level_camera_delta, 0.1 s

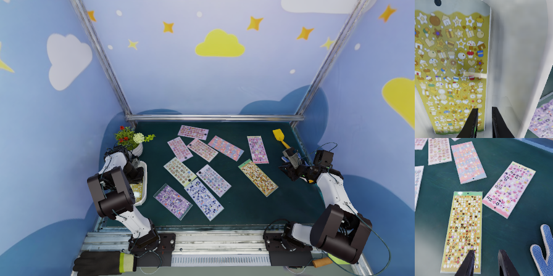R 385 743 429, -44 66 61, 81 1 58, 28. L -353 843 390, 10 99 0, 98 -10 19, 17. Camera 893, 1 77 64, 100 -1 0

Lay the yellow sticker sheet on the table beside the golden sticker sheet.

R500500500500500500499 L498518504500502502499
